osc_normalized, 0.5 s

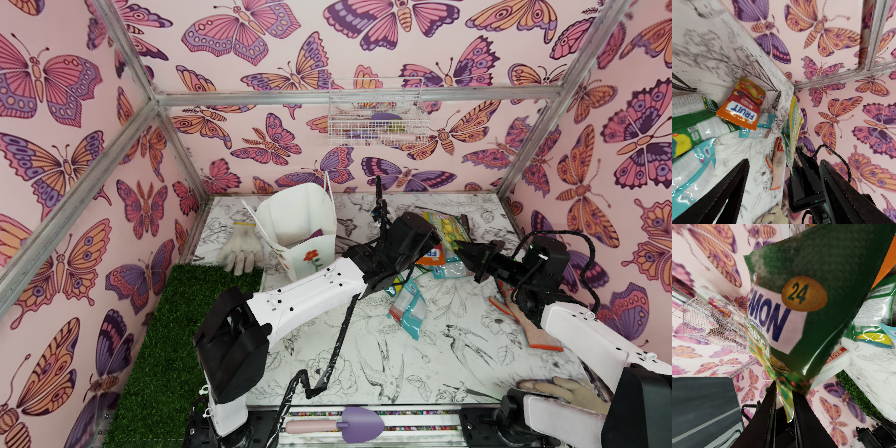R 357 -234 207, 73 64 -24, -49 24 -84, 16. L 353 -133 249, 67 -58 -47, 12 -54 83, 72. Camera -52 69 798, 64 0 -77, -1 -100 -1

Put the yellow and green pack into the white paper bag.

[0.001, -0.002, -0.004, -0.006, 0.002, -0.008, 0.74, 0.003, 0.006, 0.000, 0.000, 0.000, 0.000, -0.53]
